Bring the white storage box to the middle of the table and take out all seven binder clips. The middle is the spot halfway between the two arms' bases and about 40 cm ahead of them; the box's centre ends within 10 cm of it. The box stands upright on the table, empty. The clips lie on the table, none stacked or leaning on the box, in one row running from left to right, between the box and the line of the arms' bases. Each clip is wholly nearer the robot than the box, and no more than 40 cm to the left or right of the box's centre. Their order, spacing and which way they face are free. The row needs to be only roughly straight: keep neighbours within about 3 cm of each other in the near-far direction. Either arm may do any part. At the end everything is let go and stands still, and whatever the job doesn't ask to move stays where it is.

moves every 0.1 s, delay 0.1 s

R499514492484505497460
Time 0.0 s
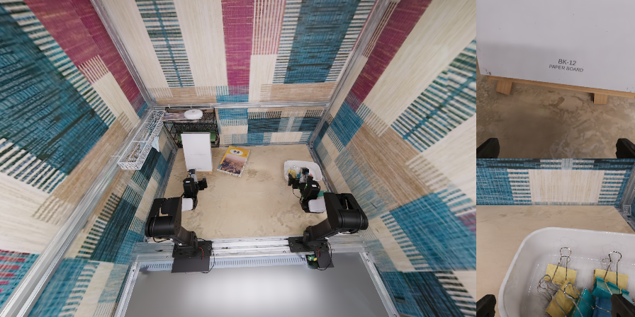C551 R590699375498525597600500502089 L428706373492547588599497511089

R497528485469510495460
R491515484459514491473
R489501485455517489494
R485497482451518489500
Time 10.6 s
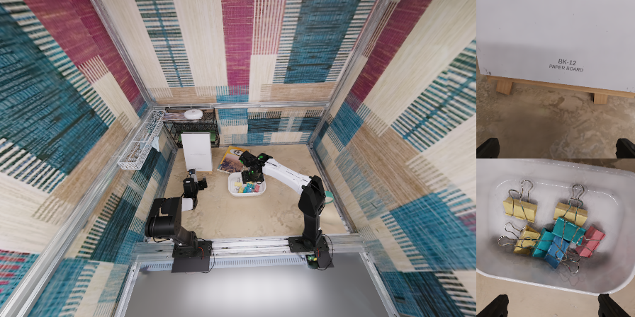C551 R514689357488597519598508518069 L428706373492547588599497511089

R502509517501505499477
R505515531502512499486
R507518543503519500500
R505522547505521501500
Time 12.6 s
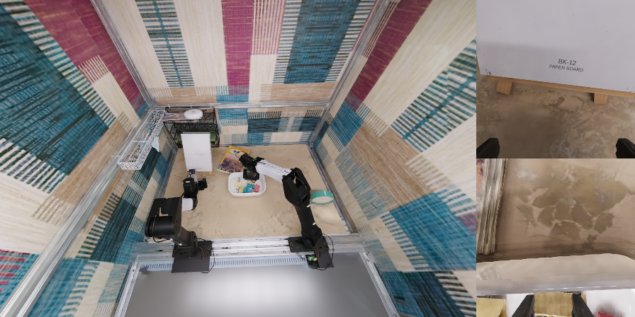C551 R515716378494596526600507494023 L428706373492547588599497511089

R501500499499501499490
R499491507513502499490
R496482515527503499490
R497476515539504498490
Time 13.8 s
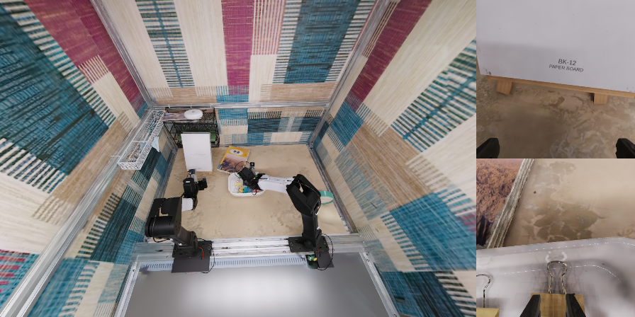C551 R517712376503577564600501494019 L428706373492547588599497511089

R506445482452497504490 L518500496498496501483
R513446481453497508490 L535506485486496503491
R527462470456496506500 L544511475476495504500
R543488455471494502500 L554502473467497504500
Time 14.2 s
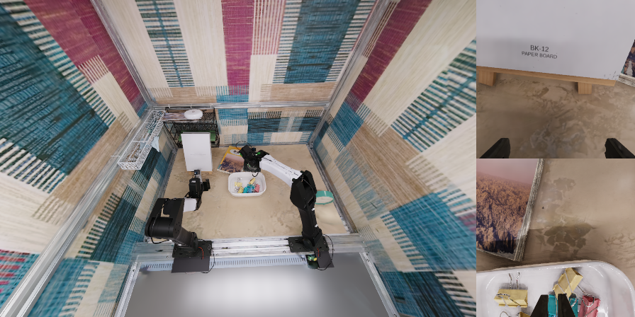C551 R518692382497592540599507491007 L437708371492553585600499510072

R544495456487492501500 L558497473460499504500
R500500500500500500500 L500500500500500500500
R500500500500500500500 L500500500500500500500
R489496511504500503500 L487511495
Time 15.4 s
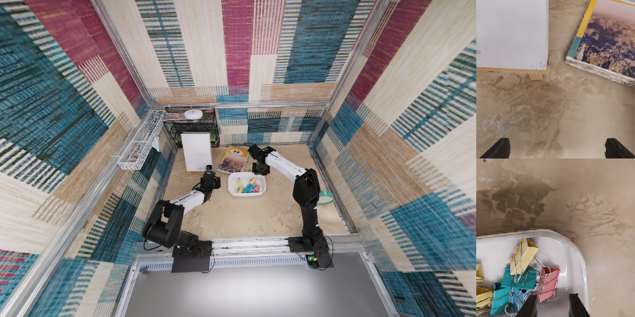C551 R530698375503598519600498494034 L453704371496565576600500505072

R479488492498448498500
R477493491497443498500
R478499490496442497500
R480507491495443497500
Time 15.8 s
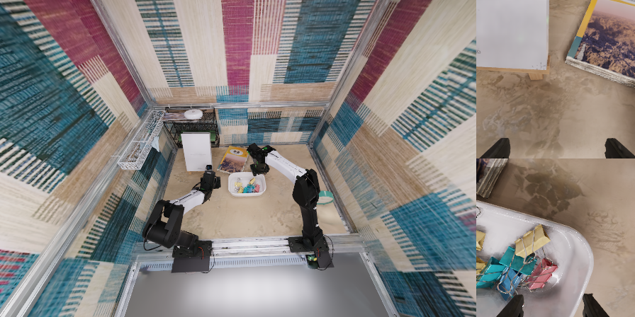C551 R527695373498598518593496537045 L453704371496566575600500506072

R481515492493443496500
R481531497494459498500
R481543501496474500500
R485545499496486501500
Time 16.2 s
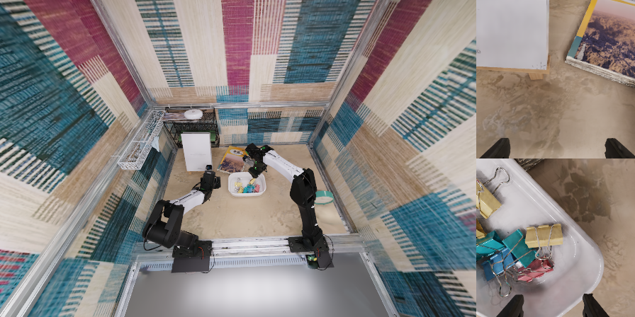C551 R524698373495599513567494574045 L453704371496566575600500506072

R488544498496492502500
R489537497496495502500
R490532497497496502500
R491523498497497502500
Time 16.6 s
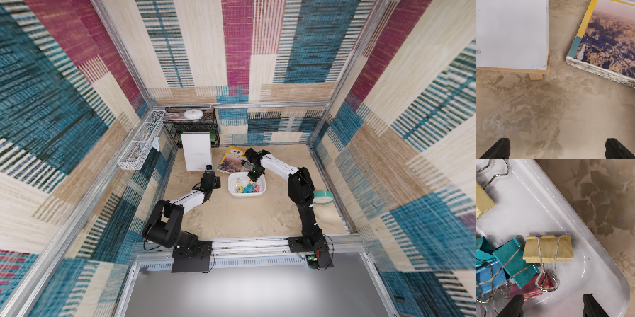C551 R523708373495599510563495578045 L453704371496566575600500506072

R491517497497497502500
R492513496497497502500
R493512495497497501500
R494512494496497501500
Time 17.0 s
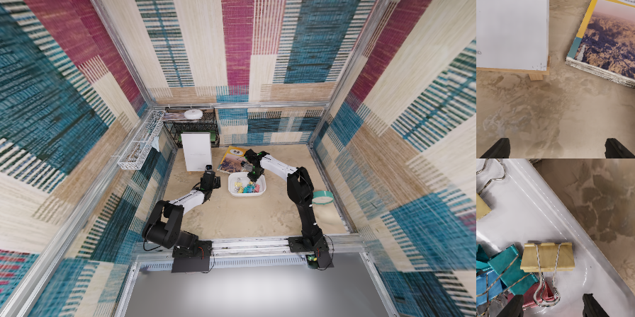C551 R522710374494599511562495578045 L453704371496565576600500506072

R494512494496497501500
R495511494496498501463
R496507495497498500463
R497503497499499500480
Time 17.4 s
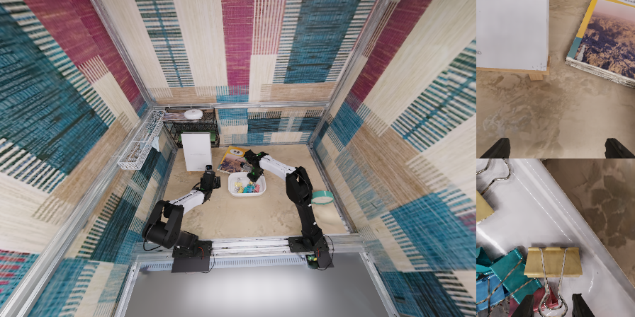C551 R521712373494599509561497579024 L453704371496565576600500506072

R498501498499499500490
R500491496498500499490
R502481493497500499490
R505465491496500498490
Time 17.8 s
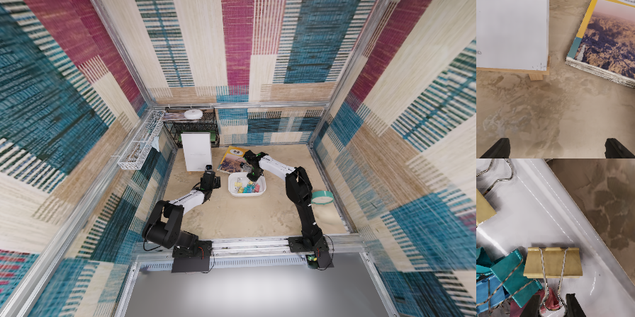C551 R521712373494599508561497579019 L453704371496565576600500506072

R508451489495500497490
R511436493500504499490 L506502493493501502500
R515430493503507501490 L511504485486501504500
R529446484506514504490 L523496478475502506500
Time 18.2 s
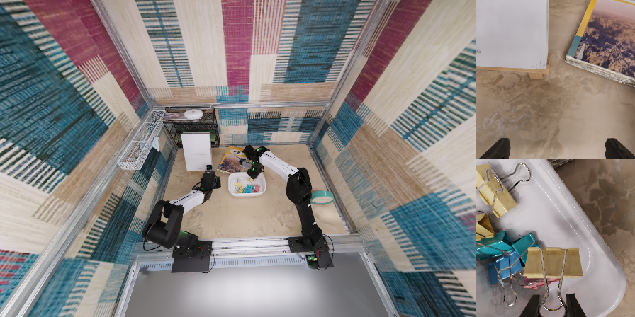C551 R520700371494600506560499580019 L454704371496567574600500505072

R542453479511521507490 L529490471466501508500
R557462466511528507490 L536486470460501510500
R562468466512532507490 L538495467454501513500
R563478467511535506490 L540509464452502514500
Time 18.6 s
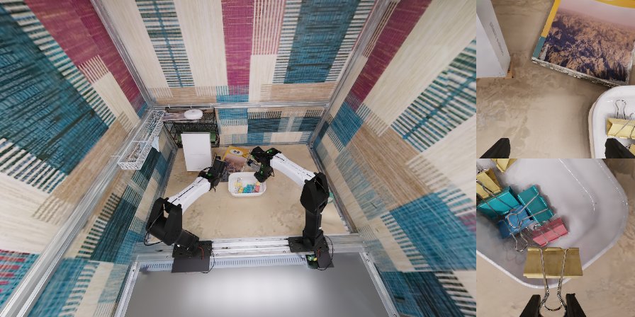C551 R531693360494600506569500572019 L467692371500577563600500499072

R563486466510535505490 L543514463452502513500
R562488466511535504490 L544519469459502510500
R562488467512534504490 L545521477467502508500
R562487468512531504490 L530528484478501506500
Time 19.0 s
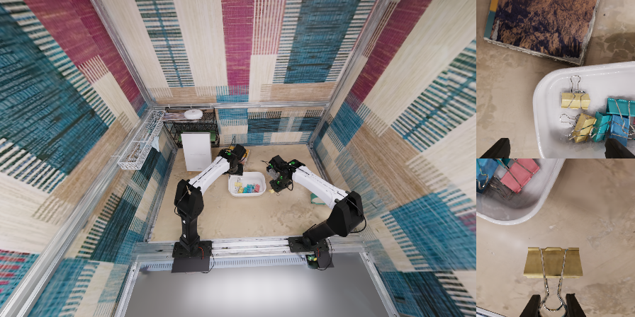C551 R553691343493599512589501545019 L490687372499595532600504492072

R562489468512530503490 L518532491487500504500
R561491467510527502490 L502528490490499504500
R559493464508524501490 L498521493493498504500
R547494471506518500490 L496519494494499504500
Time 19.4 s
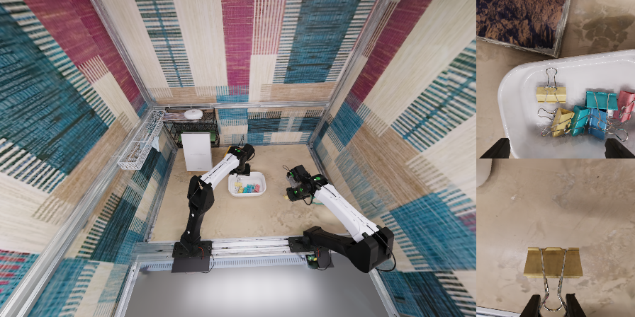C551 R571689331493597523598502518019 L498690371499597523599503490072

R535495477504512499490 L496519494494499504500
R519496488502505499490 L495519494494499504500
R510497494502502499490 L495519494494499504500
R506497497 L495518494494499504500
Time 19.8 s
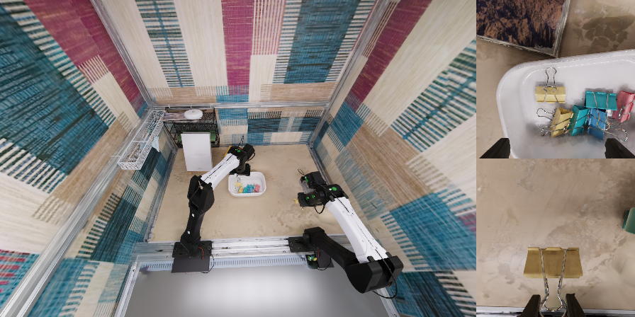C551 R581688324496597526600502506019 L499691371499597523600503491072

R505497499503501499490 L496514494495500504500
R505496499503502499490 L496508495497500503500
R505495500504503499490 L497502497
R505495500503502499490 L498499499
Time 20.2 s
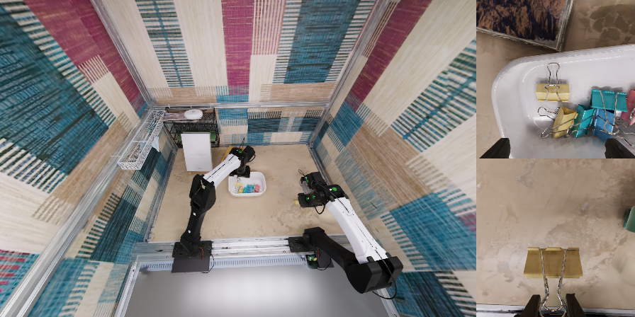C551 R582689324496597526600502507019 L498695370496598518599505491072

R504497500502502499490 L499498500
R503499501 L500498501
L500498501
L500497501
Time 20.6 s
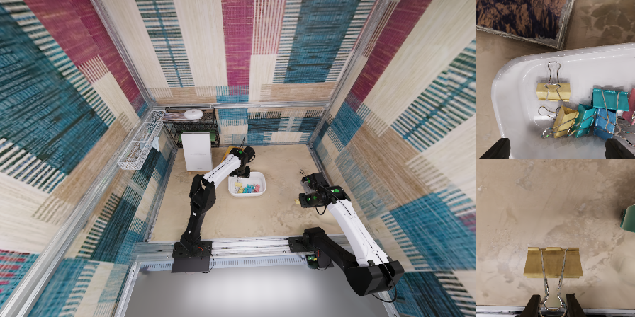C551 R582688324496596527600502505019 L498696370496598518599506491072

L500497501
L499498501
L500498501
L499498501
L499498500
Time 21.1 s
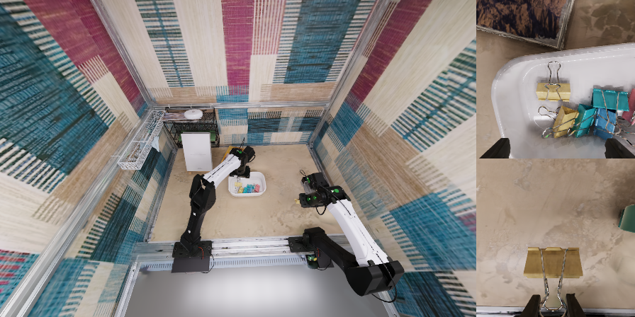C551 R583688324497596528600502505019 L497696370496598518599506491072

L499498500
L499498500
L499497500
L500497500
L500497500
L500497500
L500497500
L500497500
L500497500
L500506502
L500515503500500499500
R498507502502500500490 L500530505499501499500
R497515502 L502541509499501499500
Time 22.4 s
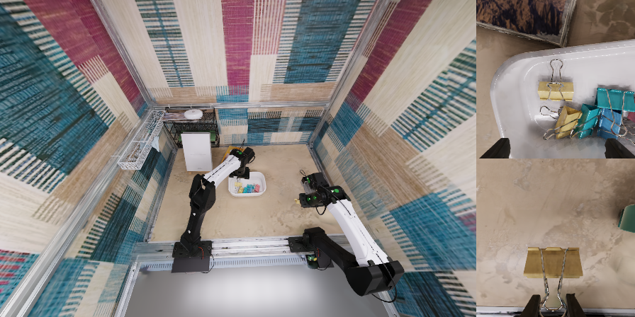C551 R583688324497596528600502505019 L497699369495598517599507491072

R496531506504500499490 L504546513
R496542509506500499490 L504551516
R496547509506500499490 L502551512499501499500
R497547510506501499490 L500550507496502500500
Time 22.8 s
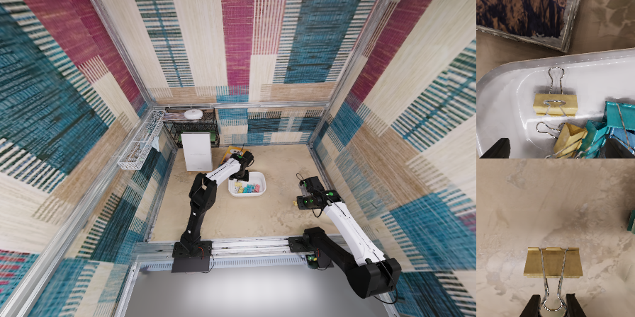C551 R582698324498596529600500505019 L496708371495598518599506492072

R498540505504501499490 L501542505496502500500
R499534500501500499490 L502536505497502500500
R499525499 L502528503497501499500
R499521499500500500490 L502524501497501500500
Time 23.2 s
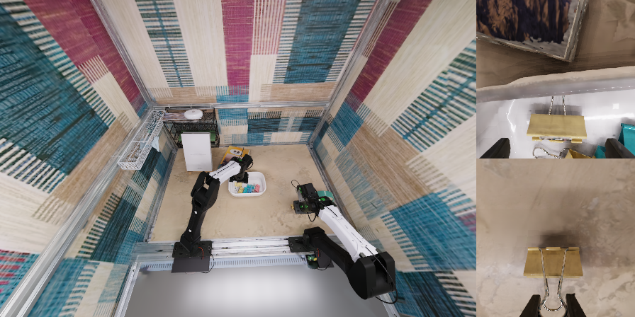C551 R582710324500596529600499504019 L496716372494598517599507491072

R499514499 L501521500496501500500
R499509499 L501520500496501500500
R499505498500499500516 L500519499496501500463
R499506497499499500516 L501517499496501500463
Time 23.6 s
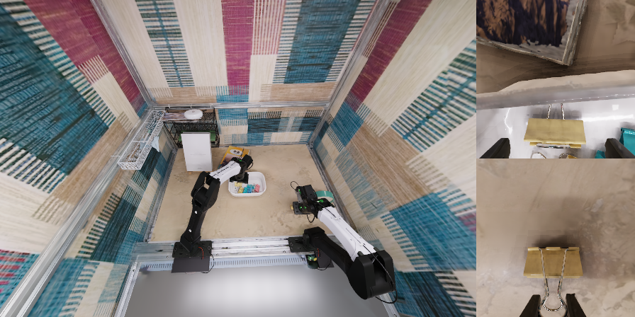C551 R582713324499595531600499504020 L496717372495598518599507491064

R499506496498499499512 L500515499496501500481
R500506495 L499512498497501501500
R500493491496500499500 L498502497496501502500
R502481487494500499500 L496493495496501503500
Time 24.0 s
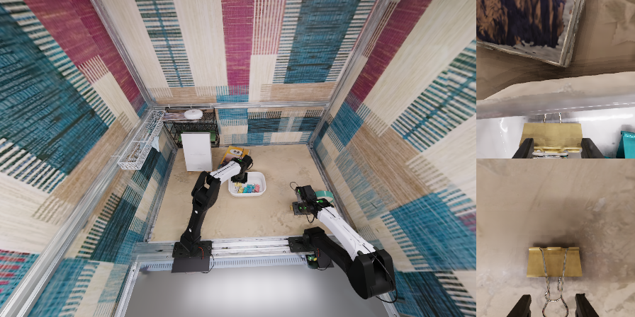C551 R582714324499595530600499504033 L496718372496599517599506491036

R494459496496499499500 L495478493495501503500
R485440509499497500500 L493464491494501503500
R466444528503482501500 L494447488496500502500
R453459538504470501500 L494436483498499501500
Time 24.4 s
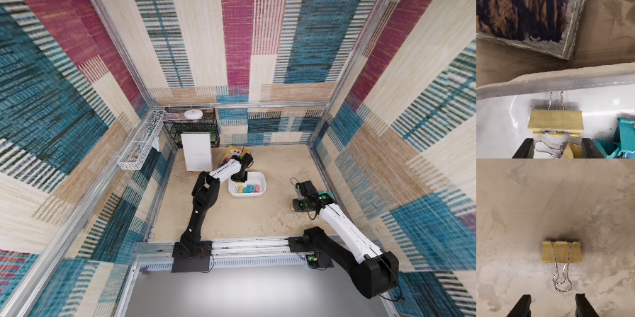C551 R578701326498595531600500509033 L496712372494599514599507490036

R444480539503457500500 L492448464500496499500
R437485542505448502500 L491457448502494496500
R435484543507445505500 L489470433502492496500
R434480544509443508500 L491480430503491495500
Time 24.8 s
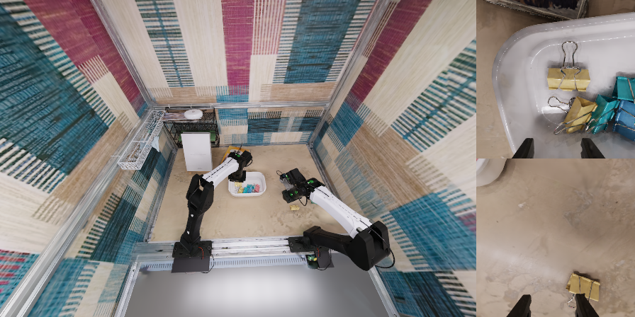C551 R565697336490596526592498540033 L493702365493599512599508493036

R433481544509443508500 L492489432503489495500
R432482544509444508500 L491494434502488495500
R433486543507451507500 L492493438502489496500
R436489541506458507500 L492493441503491496500
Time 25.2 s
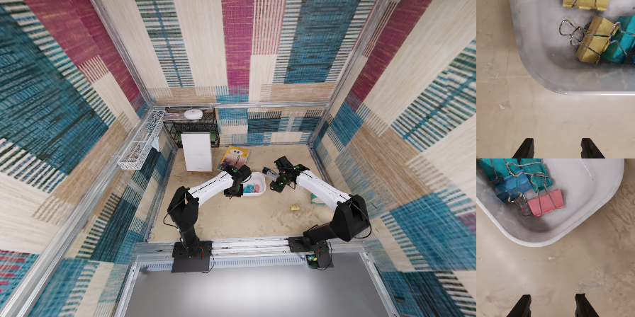C551 R544694352471594520555499584033 L488699337493599510600507500036

R451499527503472506500 L494493455503494496500
R467507514500484505500 L495494467502497497500
R482506502499492504500 L498494485502497498500
R488499500499495504500 L499496493
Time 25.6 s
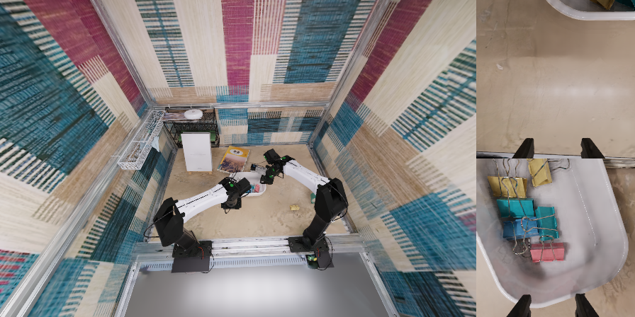C551 R532695362464592515533498594033 L486698323495599511600505502036

R490495501500496504500 L499496496
R491495500500497504500 L499496497
R492495500500497504500 L499495497
R492496499499497504500 L499495498
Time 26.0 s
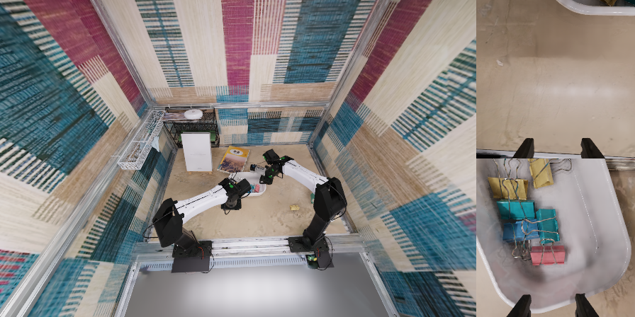C551 R531696362464592514531498595033 L486698322495599511600505504036

R493496499499497503500 L499495498
R495497500 L498497499
R497499499 L498499499
L498500500
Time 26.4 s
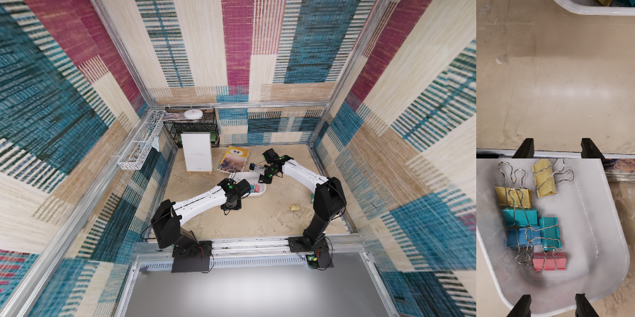C551 R529695362460591513529499596033 L486697321496599512600503505036

R501502498
R501501499
hold
hold
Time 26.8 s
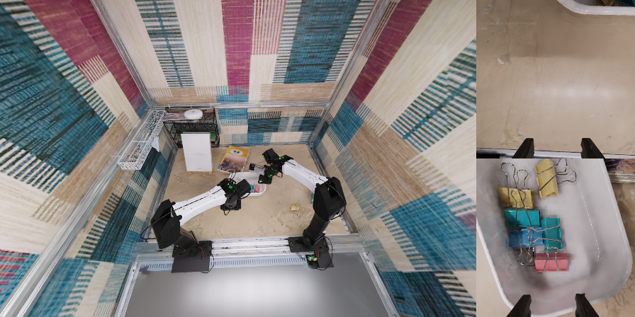C551 R529695362460591512529500596033 L486697321495599512600504505036

hold
hold
R494508503501501500500
R488517507502501501500
R480532511503501502500
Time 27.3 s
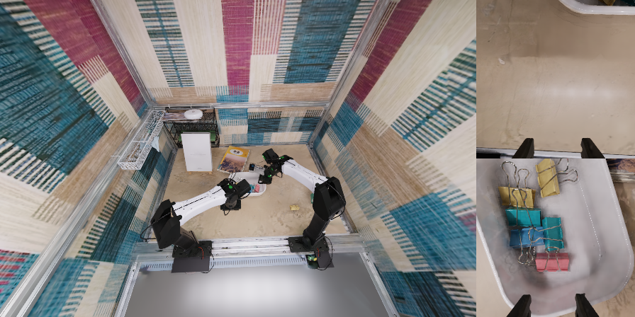C551 R528695362460591512528500596033 L486697321495599512600504505036

R477544514503502502500
R483548508501503500500
R488544505500503499500
R493532504500503499500
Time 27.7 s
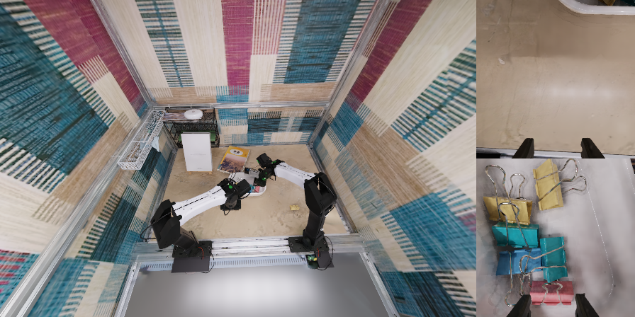C551 R521708363459591511526501596033 L486697321495599512600504505036

R496525504501503499500
R499517503501503499500
R502512501501503499500
R503509500500503499500
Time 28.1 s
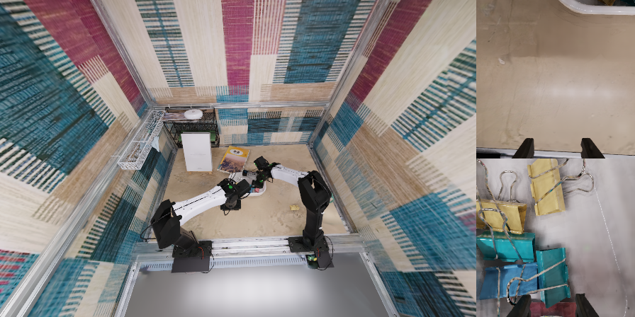C551 R519714364459590511527501596033 L486697321495599512600504505036

R504508499500503498500
R504508498499503498500
R504508498499502498500
R504507498499502498475
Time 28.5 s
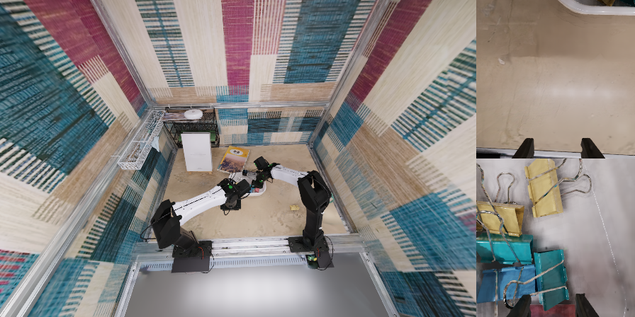C551 R519714365459590512528500596033 L486697321495599512600504505036

R504505498499501498475
R503504498499501499486
R502503499500501499490
R502503499500501499490
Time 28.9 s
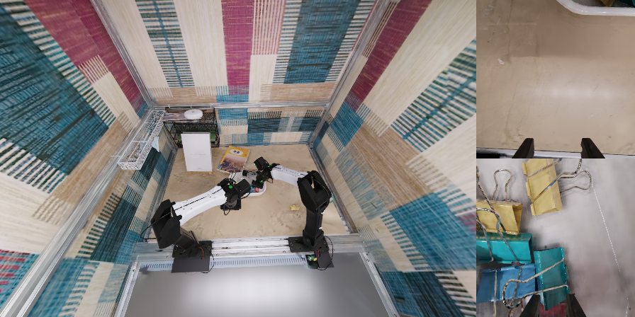C551 R519715365459590512529500596019 L486697321495599512600504505036

R502503499500500499490
R502503498
R503503498
R503503498
R503503498
R503503498
R503503498
R513504490493500482490
R523505482486501465490
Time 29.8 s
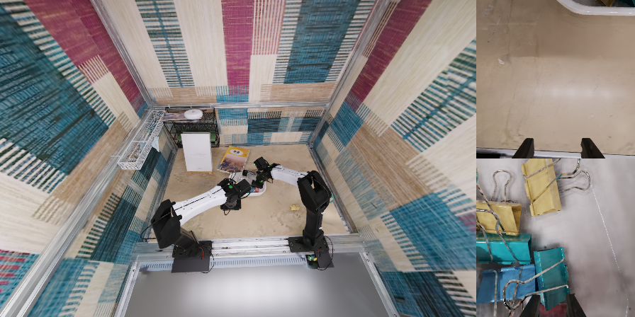C551 R519715365460591512529500596019 L486697321495599512600504505036

R523500482482500454490
R525496481481500449490
R523496483483500456490
R521496484485501463490
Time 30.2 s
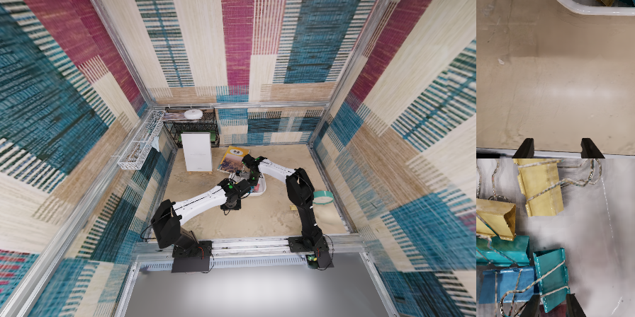C551 R516714366492600504528499596019 L486697321495599512600504505036

R520498489490501475490
R518500495494502484490
R522500494496501490490
R523499493496501493490
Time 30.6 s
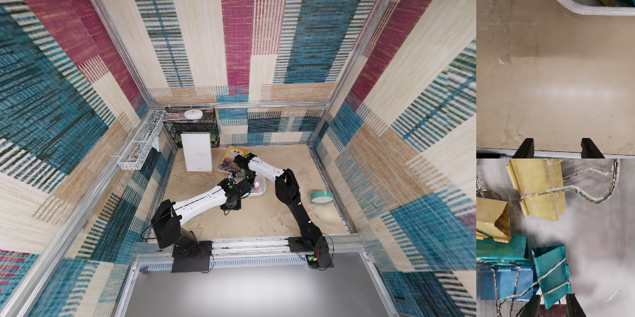C551 R516714365512599499528498596019 L486697321495599512600504505036

R521492493496501495490
R521484492496500495490
R520473493498500499490
R519463494500500505490
